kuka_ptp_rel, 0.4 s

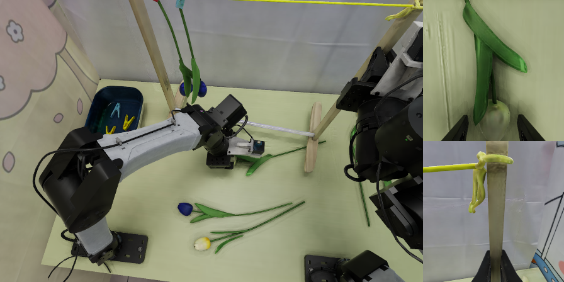R joints 34 61 61 -2 43 -1, 342 -217 400, 99 -16 -2, -16 -99 4, 12. L joints -42 112 76 -42 14 47, 271 6 32, -1 -32 -95, -100 2 1, 56. Camera 54 5 718, 36 8 -93, 11 -99 -4

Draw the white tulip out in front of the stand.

R: GRIP(0.0)
L: PTP_REL {A1 0.14, A2 0.30, A3 -0.26, A4 0.41, A5 0.32, A6 0.13}
L: GRIP(47.9)
